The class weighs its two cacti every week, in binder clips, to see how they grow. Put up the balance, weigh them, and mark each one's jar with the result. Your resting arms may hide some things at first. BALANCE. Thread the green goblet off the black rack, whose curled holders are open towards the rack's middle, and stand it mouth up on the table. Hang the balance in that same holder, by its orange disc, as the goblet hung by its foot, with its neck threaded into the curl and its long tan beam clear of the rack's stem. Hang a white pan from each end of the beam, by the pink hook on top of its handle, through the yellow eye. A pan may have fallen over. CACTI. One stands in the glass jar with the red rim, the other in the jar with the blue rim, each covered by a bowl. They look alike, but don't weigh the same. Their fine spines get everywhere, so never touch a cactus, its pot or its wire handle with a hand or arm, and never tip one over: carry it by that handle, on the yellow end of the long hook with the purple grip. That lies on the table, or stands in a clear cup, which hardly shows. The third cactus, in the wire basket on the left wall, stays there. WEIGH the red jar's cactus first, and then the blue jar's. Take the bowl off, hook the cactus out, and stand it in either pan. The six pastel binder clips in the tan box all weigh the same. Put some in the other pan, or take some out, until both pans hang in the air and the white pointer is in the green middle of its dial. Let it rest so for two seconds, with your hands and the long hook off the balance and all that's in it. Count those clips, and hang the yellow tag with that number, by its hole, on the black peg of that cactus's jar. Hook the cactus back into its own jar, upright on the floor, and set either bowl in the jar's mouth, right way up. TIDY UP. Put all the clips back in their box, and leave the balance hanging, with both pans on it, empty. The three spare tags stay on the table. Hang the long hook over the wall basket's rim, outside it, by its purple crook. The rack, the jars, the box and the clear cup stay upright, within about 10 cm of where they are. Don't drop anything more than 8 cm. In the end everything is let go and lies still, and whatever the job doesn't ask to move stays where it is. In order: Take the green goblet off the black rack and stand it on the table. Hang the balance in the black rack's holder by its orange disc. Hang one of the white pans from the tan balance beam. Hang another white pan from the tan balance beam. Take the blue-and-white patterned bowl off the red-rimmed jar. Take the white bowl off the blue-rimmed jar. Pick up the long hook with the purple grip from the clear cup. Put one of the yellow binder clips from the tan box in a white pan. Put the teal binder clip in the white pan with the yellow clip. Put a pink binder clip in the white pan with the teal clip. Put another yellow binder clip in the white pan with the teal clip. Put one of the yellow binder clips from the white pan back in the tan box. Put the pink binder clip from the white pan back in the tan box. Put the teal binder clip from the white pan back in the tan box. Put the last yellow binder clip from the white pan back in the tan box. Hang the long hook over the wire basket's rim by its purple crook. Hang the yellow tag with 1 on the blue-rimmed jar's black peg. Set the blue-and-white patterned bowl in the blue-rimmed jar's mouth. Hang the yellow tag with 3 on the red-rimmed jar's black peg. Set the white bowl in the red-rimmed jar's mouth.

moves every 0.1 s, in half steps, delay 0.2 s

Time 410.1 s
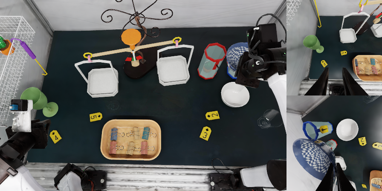C567 R576657337511592539474540412005 L410649293501570571600501497030

hold
hold
hold
hold
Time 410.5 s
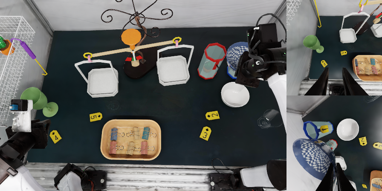C567 R576657338511591539474541412005 L410649293501570571600501497030

R515506515496500500496
R530506532
R542508547494500498496
R544512557492498497496
R538516555490494499496
R538516551488494499496
R540516547488494499496
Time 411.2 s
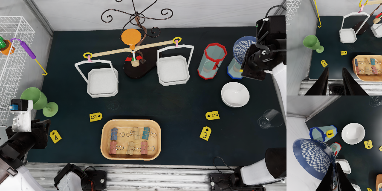C567 R584657346513591539473541413005 L410649293501570571600501497030

R539516545488494499496
R539518543488494501496
R537518541486494501496
R524518528488494501496
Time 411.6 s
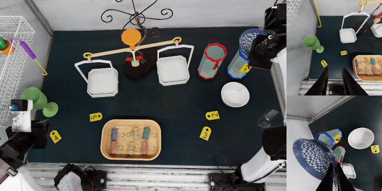C567 R591657355515592537473540412005 L410649293501570571600501497030

R513528517488494503496
R509538507488494503496
R504534506488496503496
R503540508490496503496
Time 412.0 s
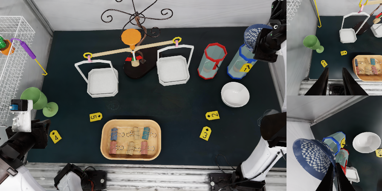C567 R595658359515592535474538411005 L410649293501570571600501497030

R500542506492496503496
R498540504494496502496
R498536504494498502496
R498524506
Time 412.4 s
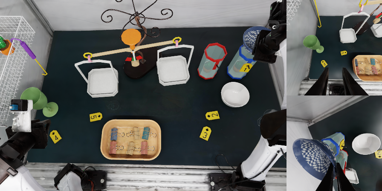C567 R596663359515594532475535410005 L410649293501570571600501497030

R499520508
R498524504
R498520502
R498508502
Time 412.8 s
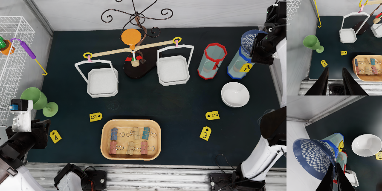C567 R596667360515594531475534409005 L410649293501570571600501497030

R498498502
hold
R496498498
R498498498
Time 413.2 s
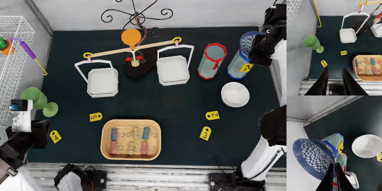C567 R596668360515594531475534409005 L410649293501570571600501497030

R498498498
hold
hold
hold
hold
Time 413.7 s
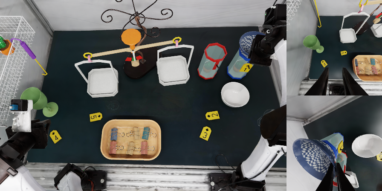C567 R596668360514594531475534409005 L410649293501570571600501497030

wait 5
R500502498
R500504498
R500504498
hold
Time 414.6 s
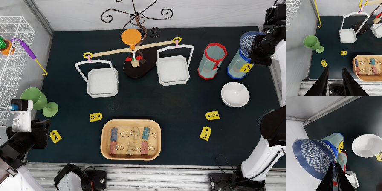C567 R596668360514594531475534409005 L410649293501570571600501497030

R500502502502500500522
R500500502502500500522
R500502502502500500517
R500512498
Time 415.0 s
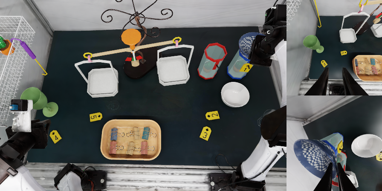C567 R596667360514593533475536410025 L410649293501570571600501497030

R500520496492500503500
R500520494492500503500
R498516496492500503500
R498516496492500503500
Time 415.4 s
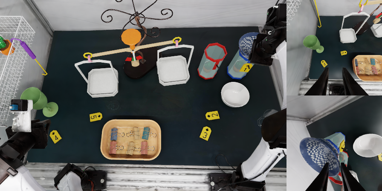C567 R596666360514593535475537411026 L410649293501570571600501497030

R498516496494498500500
R498512500
R498508502
R498508502
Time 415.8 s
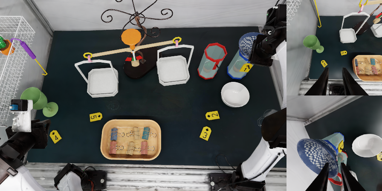C567 R596667360514593533475536410026 L410649293501570571600501497030

R498506500
hold
hold
hold
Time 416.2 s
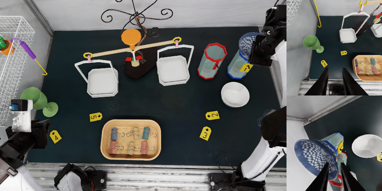C567 R596668360514594532475535409026 L410649293501570571600501497030

R497478492
R495458486
R486440469498492500534
R479430457498484500534
R463450437492474501518
R450458420490464499500
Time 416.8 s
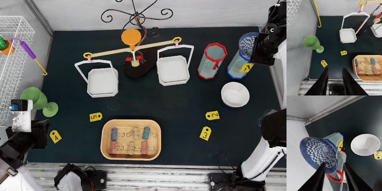C567 R595663357512594531479533408059 L410649293501570571600501497030

R452460425494466498500
R450474423496466498500
R450490425494464498500
R451500431494466498500
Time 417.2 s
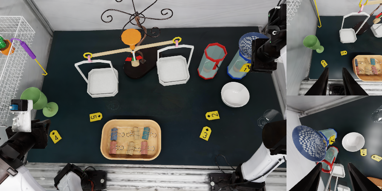C567 R589659347509596528492528404060 L410649293501570571600501497030

R447502438498464498500
R447506436498464496500
R449508438498466496500
R452510441500466496500
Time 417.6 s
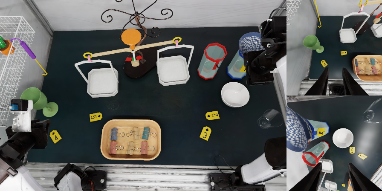C567 R582663335505598521509520403060 L410649293501570571600501497030

R454516443502466498500
R454520443500468498500
R452522445502468498500
R452524447502466498500
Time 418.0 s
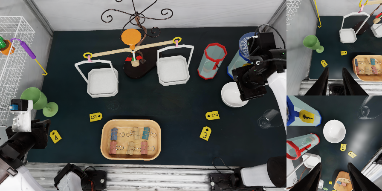C567 R573669323503599516529514405060 L410649293501570571600501497030

R456528451500468498500
R458530451500468498500
R456534453500468498500
R461534455500468498500
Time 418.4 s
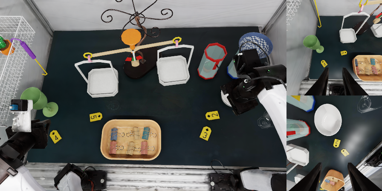C567 R567675314502599512543510410060 L410649293501570571600501497030

R463536457500468498500
R463540459500466500500
R467536464502470500500
R467542466500466500500
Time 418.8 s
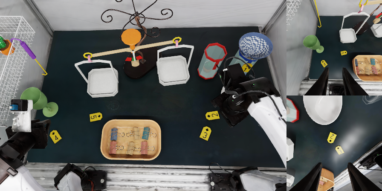C567 R561683305501600508558505419060 L410649293501570571600501497030

R466548468500464502500
R470538476500470502500
R475538482500470504500
R477534490502470504500
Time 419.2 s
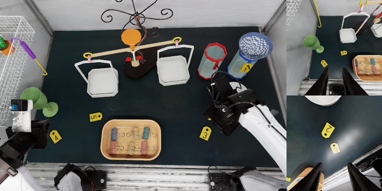C567 R556693298502600502573500432060 L410649293501570571600501497030

R481538487500470504500
R483526491502476504500
R486522499502480504500
R488520501502482504500
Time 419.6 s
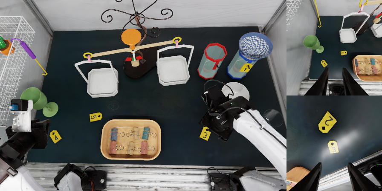C567 R554698295501600501581499441060 L410649293501570571600501497030

R490522499500482504500
R492522497498484502500
R490520499498484502500
R490518499500486502500
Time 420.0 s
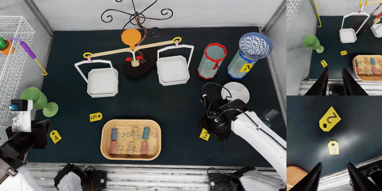C567 R554702295500600500585500447060 L410649293501570571600501497030

R492518499500486502500
R492514497500488502500
R494508498500492502500
R494504500
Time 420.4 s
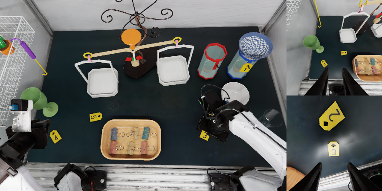C567 R553704294500600499588499453060 L410649293501570571600501497030

R494502500
R496502498
R496502498
R496500498
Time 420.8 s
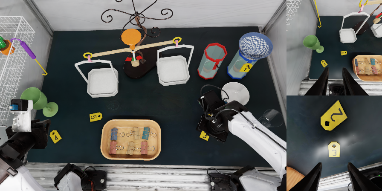C567 R553705295500600500589500454060 L410649293501570571600501497030

hold
hold
hold
hold
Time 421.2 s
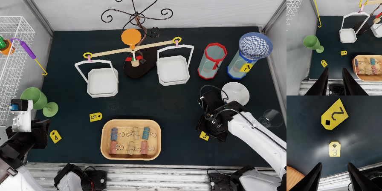C567 R552705294500600500589500455060 L410649293501570571600501497030

R500514500
R500528500
R500540500500504500500
R500542502
R496530506
